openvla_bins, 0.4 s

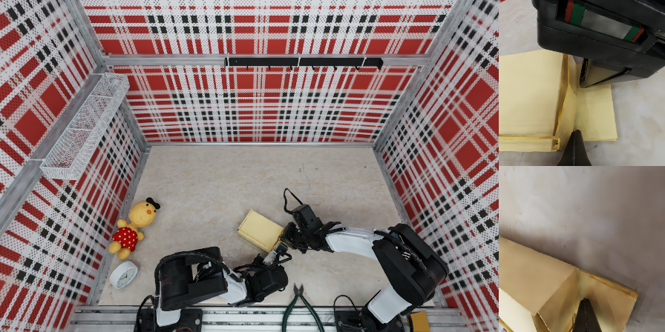R 131 276 923, -45 33 83, 74 66 14, 0. L 84 318 885, 36 -29 89, 82 55 -15, 0. Camera 911, 0 -62 -78

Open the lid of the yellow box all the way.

128 128 128 128 128 128 0 128 128 128 128 128 128 0
